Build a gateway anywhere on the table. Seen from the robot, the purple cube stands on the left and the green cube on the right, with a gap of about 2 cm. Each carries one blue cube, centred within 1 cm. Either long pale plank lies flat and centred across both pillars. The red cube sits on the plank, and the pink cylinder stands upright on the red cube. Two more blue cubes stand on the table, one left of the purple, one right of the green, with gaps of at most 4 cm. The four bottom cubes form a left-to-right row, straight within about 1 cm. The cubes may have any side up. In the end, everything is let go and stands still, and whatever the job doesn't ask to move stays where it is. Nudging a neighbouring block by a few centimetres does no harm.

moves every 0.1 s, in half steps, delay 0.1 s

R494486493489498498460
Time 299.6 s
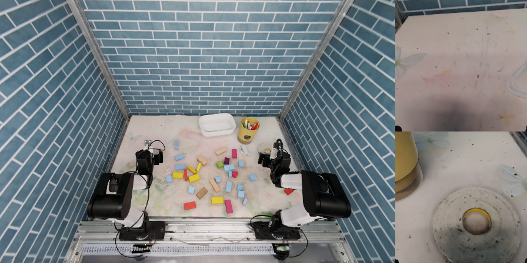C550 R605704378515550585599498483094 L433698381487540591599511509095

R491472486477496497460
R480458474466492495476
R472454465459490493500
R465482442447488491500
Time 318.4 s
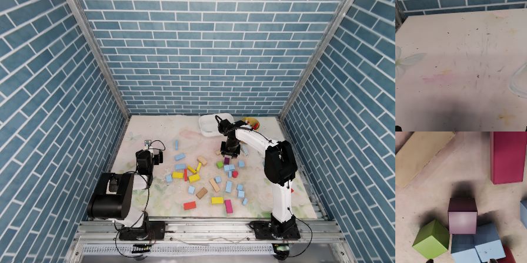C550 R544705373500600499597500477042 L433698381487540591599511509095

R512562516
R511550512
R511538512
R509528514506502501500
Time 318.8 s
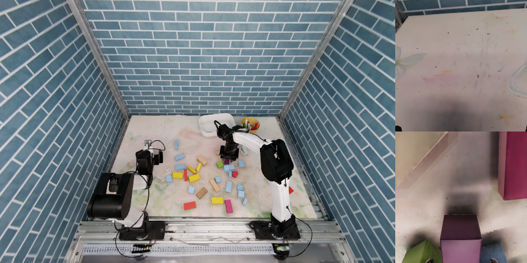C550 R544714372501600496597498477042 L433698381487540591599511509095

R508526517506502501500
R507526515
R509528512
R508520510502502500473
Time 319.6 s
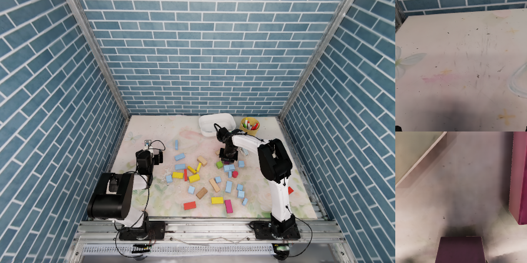C550 R544720372501600498597499477029 L433698381487540591599511509095

R509502512502502500487
R508486510
R509468512
R511432512502500500490
R511398512
R537396502504494501490
R565404488506488501490
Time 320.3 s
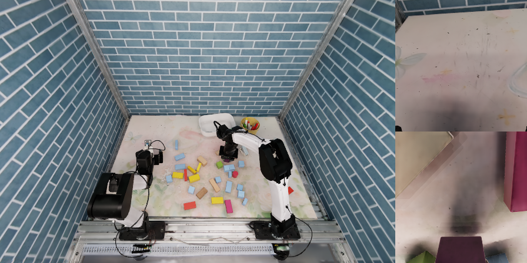C550 R544712374501600498597499478029 L433698381487540591599511509095

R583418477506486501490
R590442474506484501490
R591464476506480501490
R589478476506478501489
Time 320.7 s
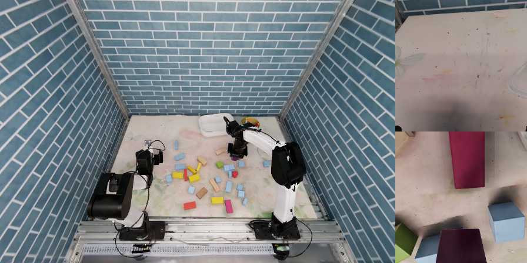C550 R555705370501600498598499481022 L433698381487540591599511509095

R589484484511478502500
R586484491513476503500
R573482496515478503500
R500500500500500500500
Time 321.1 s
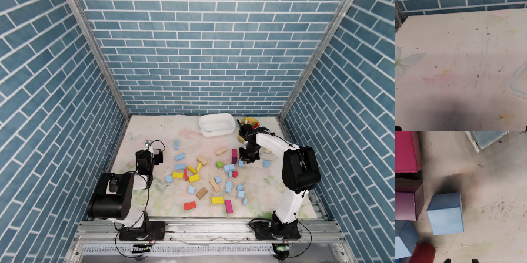C550 R570706364501600497599499488016 L433698381487540591599511509095

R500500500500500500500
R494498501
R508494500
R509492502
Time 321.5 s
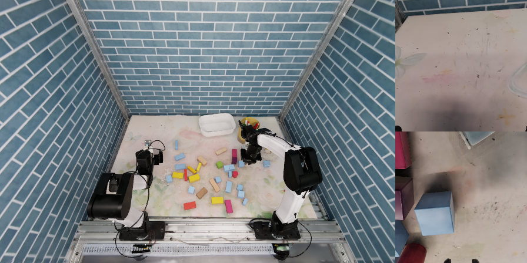C550 R570707363501600496599498489016 L433698381487540591599511509095

R509492502
R507492505
R507482505502486502528
R505472503503468503528
R497466507503454503516
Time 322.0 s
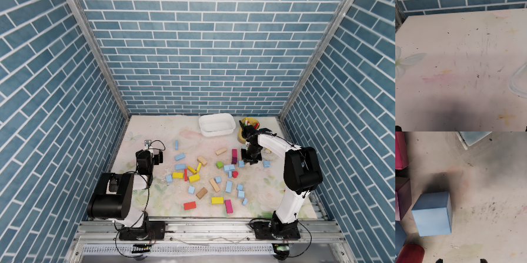C550 R571707363502600496600498493042 L433698381487540591599511509095

R492460512503446503500
R486458520505442503500
R480462519505440503500
R479468515503438503500
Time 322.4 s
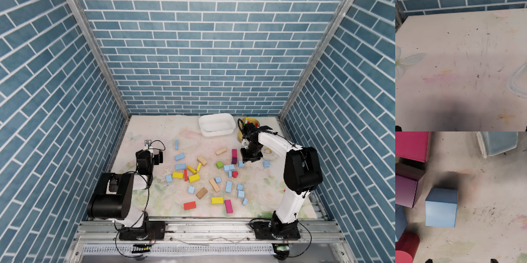C550 R570703365501600497599499514043 L433698381487540591599511509095

R474474512500438502500
R474478514498436502500
R472480514498436500500
R474480514498436500500
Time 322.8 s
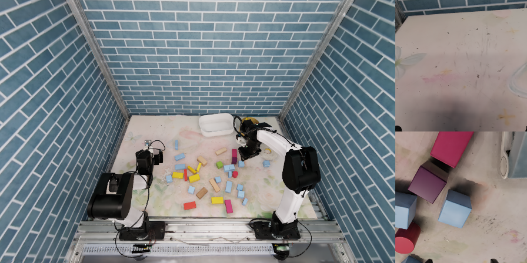C550 R567700368501600499591500541043 L433698381487540591599511509095

R472480512498436502500
R474482512500436502500
R474482512500436502500
R472486512500436500500
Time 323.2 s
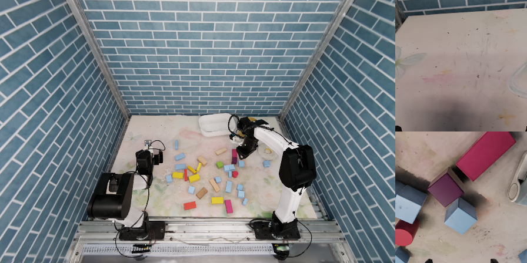C550 R564698371501600500574500567043 L433698381487540591599511509095

R470488515500436500500
R470496515498436500500
R474502514498438500500
R480508511498442500500
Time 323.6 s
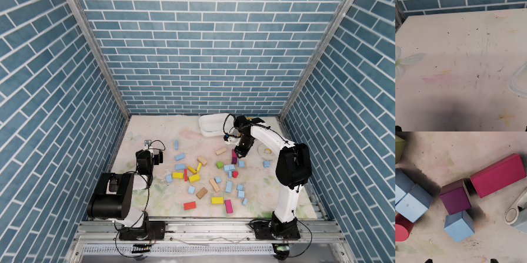C550 R560698373501600500552499585043 L433698381487540591599511509095

R483510506500448500500
R485508507500454502500
R486510509502466502500
R489516507500478502500
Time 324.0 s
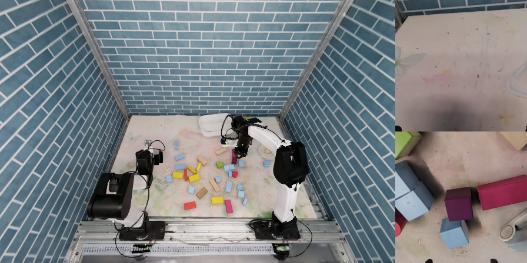C550 R559700374501600500535500594043 L433698381487540591599511509095

R489518507500486502500
R490516502498490502500
R492512500498492502500
R491508498498492502500
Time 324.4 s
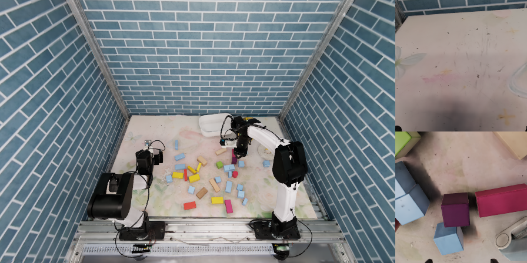C550 R559701375501600500530499595043 L433698381487540591599511509095

R491504498498494502500
R491504498498494502500
R491502498
R493502497
R493502495
R493502495
R493502495
R493502495
R493502495
R493502497
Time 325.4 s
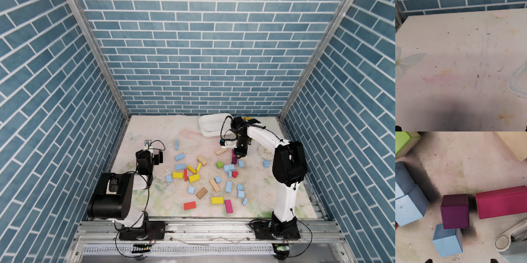C550 R559702375501600500529499596043 L433698381487540591599511509095

R491502498
R491502498
R491502498
R491502498
R493502497
R493502497
R496502499
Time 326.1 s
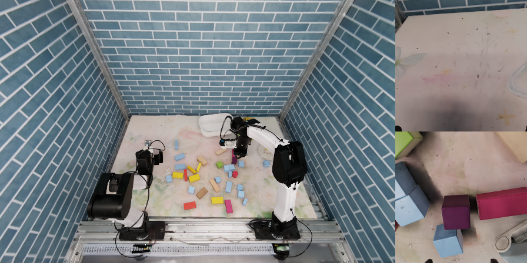C550 R558702375501600500528499596043 L433698381487540591599511509095

R496502499
R496502499
R496502499
R496502499
R496500499
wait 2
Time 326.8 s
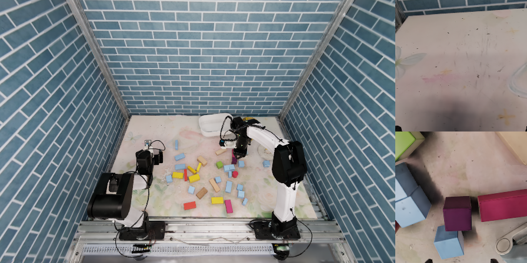C550 R558702375501600500527500596043 L433698381487540591599511509095

hold
R495518503
R492538508
R493556506
R495564503
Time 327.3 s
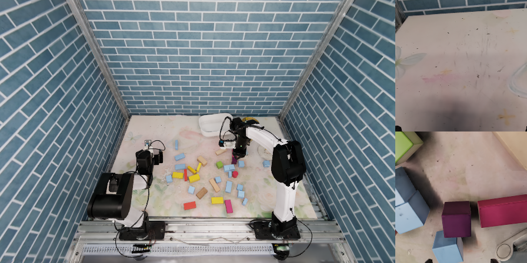C550 R557707375500600499527501596043 L433698381487540591599511509095

R497554503
R497542507
R497532507
R497528507
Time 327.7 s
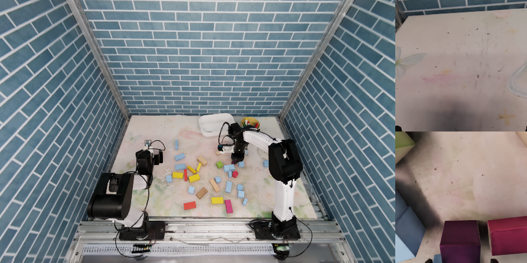C550 R557714374501600498526502596043 L433698381487540591599511509095

R499520504504502501472
R499512504502502500472
R498504502502502500484
R500504502502502500488
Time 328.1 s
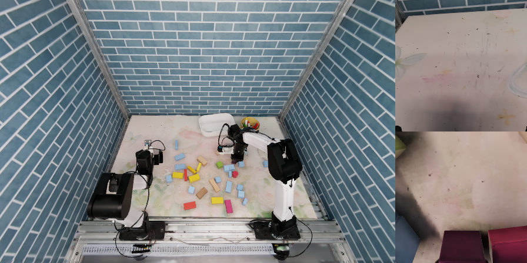C550 R557717375500600499526501596029 L433698381487540591599511509095

R500504502502502500488
R498504502502502500488
R500486502
R500468502
R502432502502500500490
R502396502502498500490
R528396490506490501490
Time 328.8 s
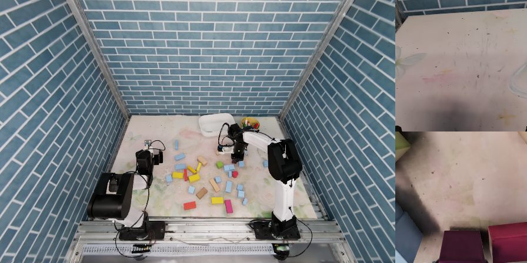C550 R557714375501600498526501596029 L433698381487540591599511509095

R555408471506484501490
R574428457506480501490
R589456456504480499490
R591480459506478499490
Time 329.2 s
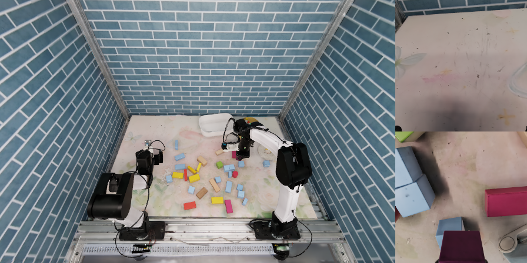C550 R564702371500600501518499598029 L433698381487540591599511509095

R578492464506478499490
R564502486510478500490
R552508503513480501490
R543512511515482501490
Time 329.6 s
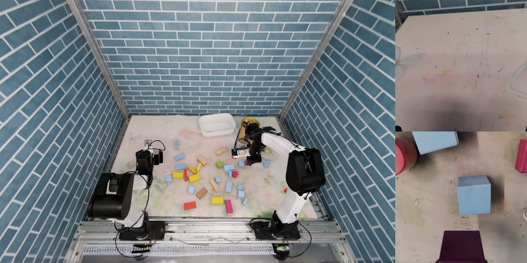C550 R574705365500600499509501600029 L433698381487540591599511509095

R531502512513488501490
R516498519513490501490
R508496525513494501490
R507502523511496502490
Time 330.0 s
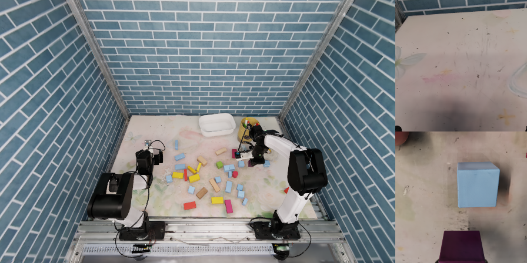C550 R578708366500600501502499600028 L433698381487540591599511509095

R508506519506500501490
R509510514
R510516510
R509514512
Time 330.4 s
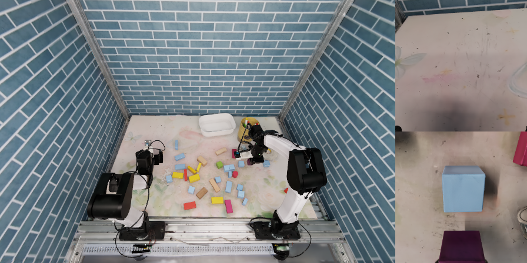C550 R578710368499600504500496600028 L433698381487540591599511509095

R509512514
R510508510
R510502508
R510496508
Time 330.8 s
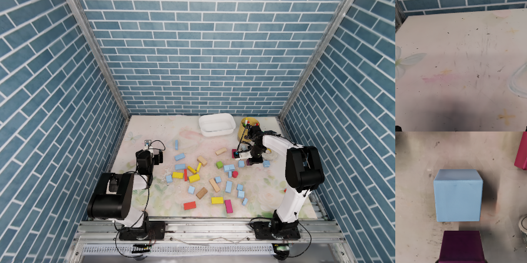C550 R578712369499600504500496600028 L433698381487540591599511509095

R510496506
R511496504
R511496504
R511496504
R511496504
R511496504
R509496504
R505496503
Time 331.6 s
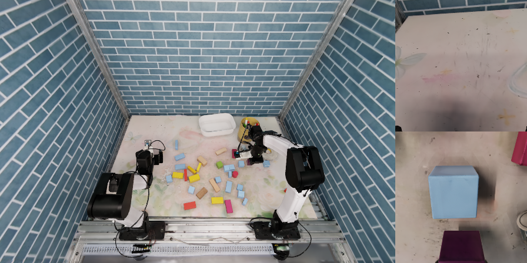C550 R579712370499600504501496600028 L433698381487540591599511509095

R500496502
R500496502
R500496502
R500496502
R500496502
R500496502
R500496502
R500496502
R500496502
R500496502
R500496502
R498496502
R498496502
R498496502
R496504501500498500490
R493512497496498499490
R493520495
R492526493492498500490
R494530491489500498490
R495532489489500498490
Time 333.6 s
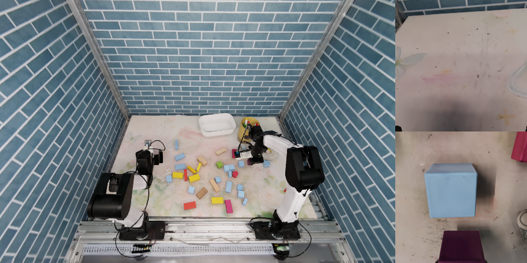C550 R579714369500600503502497600028 L433698381487540591599511509095

R494524491492500500520
R497516495494500499520
R495512495496500499514
R495514495
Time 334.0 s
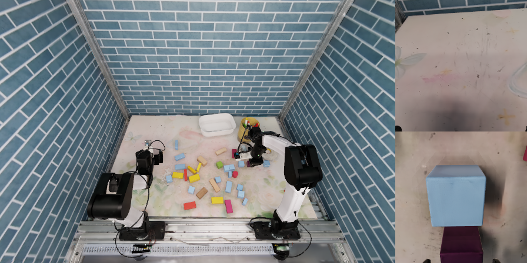C550 R579715369500600501502499600046 L433698381487540591599511509095

R495512495
R497512495
R495494495
R495474495
R487436495496496499500
R479406490496490499500
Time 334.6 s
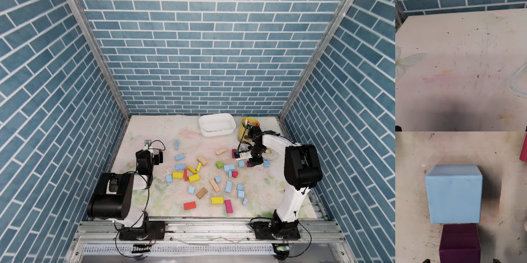C550 R579713370500600501502499600047 L433698381487540591599511509095

R453410484496484499500
R429426477496480499500
R415450468491476498500
R440472470491484498500
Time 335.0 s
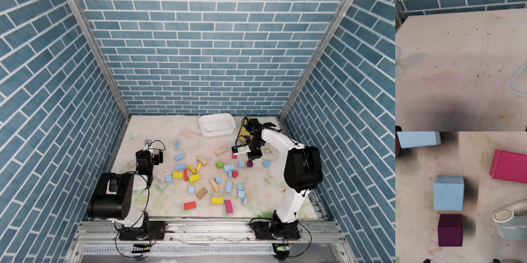C550 R571701371499600503493497600047 L433698381487540591599511509095

R441480476491488498500
R436486479493488497500
R418484483493486497500
R433496482493488495500
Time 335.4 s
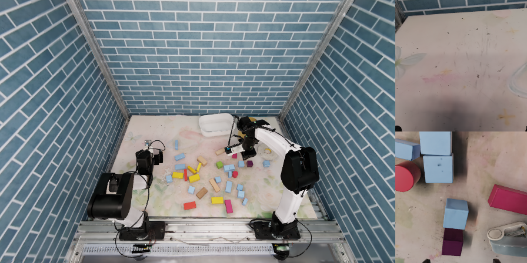C550 R561695370499600503483496599047 L433698381487540591599511509095

R434502482491488496500
R436502481490490494500
R425498486493488495500
R418506483493484495500
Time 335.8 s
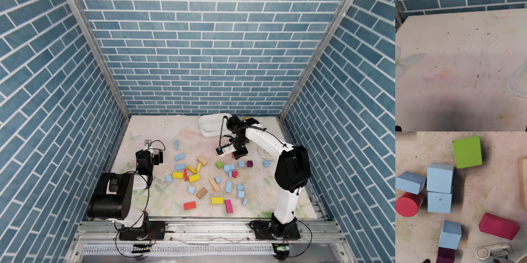C550 R549693369498600503474496597047 L433698381487540591599511509095

R430516481492486493500
R445522484492490493500
R466522487492496493500
R479528490494496493500
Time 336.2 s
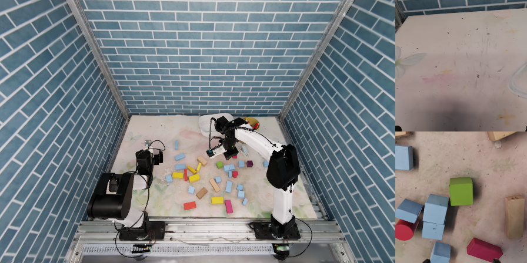C550 R537693368498600503465497594047 L433698381487540591599511509095

R486532491495496495500
R488536492495496495500
R486538493497496495500
R488540490495494495500
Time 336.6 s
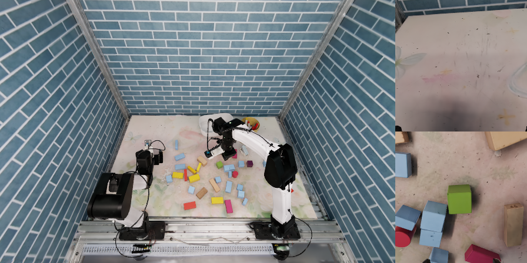C550 R536695369498600502464497593047 L433698381487540591599511509095

R490542490495496495500
R494544491495496495500
R494544491495496495500
R494538491495496495500
